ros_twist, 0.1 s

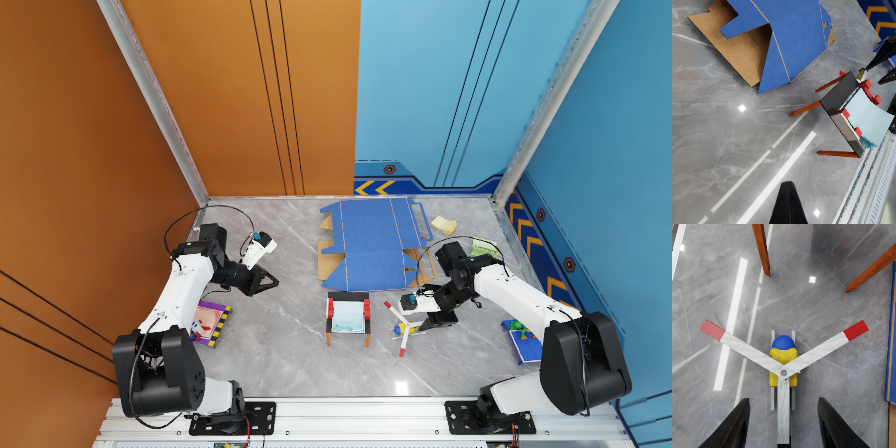R 214 -161 83, -7 48 -87, 98 18 2, 52. L 274 216 169, 19 -71 -68, -63 -62 47, 0. Camera -135 49 875, 65 1 -76, 0 -100 -1

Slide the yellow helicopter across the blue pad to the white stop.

right_twist: {linear: {x: 0.000, y: 0.000, z: 0.000}, angular: {x: 0.00, y: 0.00, z: 0.00}}
right_gripper: {position: 0.051}
left_twist: {linear: {x: -0.074, y: -0.112, z: -0.074}, angular: {x: -0.12, y: 0.19, z: -0.29}}
left_gripper: {position: 0.000}
